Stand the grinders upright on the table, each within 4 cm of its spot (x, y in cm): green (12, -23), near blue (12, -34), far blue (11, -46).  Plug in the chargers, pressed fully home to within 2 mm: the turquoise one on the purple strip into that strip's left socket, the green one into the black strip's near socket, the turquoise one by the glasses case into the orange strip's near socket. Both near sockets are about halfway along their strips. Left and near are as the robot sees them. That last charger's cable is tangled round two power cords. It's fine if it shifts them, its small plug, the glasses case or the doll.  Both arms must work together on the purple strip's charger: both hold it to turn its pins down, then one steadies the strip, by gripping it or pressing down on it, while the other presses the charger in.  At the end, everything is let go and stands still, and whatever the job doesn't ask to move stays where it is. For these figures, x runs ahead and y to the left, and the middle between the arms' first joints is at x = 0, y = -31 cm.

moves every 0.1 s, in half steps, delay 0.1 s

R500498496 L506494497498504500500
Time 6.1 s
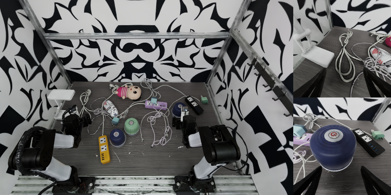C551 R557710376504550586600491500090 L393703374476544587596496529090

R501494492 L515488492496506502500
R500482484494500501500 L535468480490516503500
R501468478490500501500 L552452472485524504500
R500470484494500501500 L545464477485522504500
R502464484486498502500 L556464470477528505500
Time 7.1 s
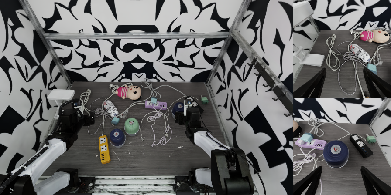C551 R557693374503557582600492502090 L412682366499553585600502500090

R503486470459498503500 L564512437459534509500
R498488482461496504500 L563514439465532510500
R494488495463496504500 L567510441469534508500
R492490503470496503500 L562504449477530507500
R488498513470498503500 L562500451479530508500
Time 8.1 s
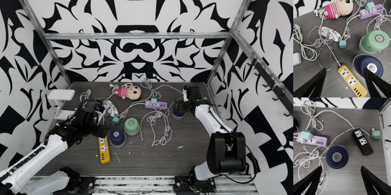C551 R556687381500583556600495506090 L440686347523580555590504457090

R483500506483498504500 L539498472488518503500
R486500500488498503500 L531496475490514503500
R490498499490498503500 L529496479490512501500
R490496501492500503500 L533494480490514501500
R490496503494500503500 L528492483492512501500
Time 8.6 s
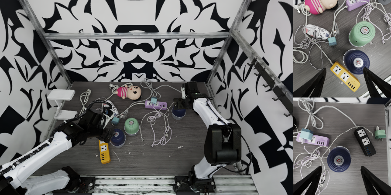C551 R555687383499587550600497507090 L448688342527585545584502446090

R490496503 L524492485494510501500
R490496501 L522490486494508499500
R490494501 L519492488494508499500
R490492501 L519492488494508499500
R490492503 L521492488494508499500
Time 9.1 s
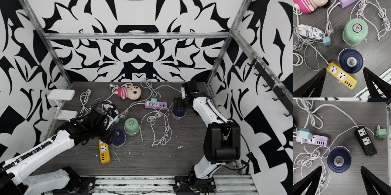C551 R555688384499587548600497507090 L452688339529587540580501441090

R492494501 L517490490496506500500
R496498500 L511488495
L506488497
L506488499
L506488499
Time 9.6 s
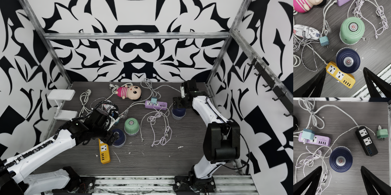C551 R554687384498588548600498507090 L454689338529588538579500439090

L506488499
L504490498
L502496498
hold
hold
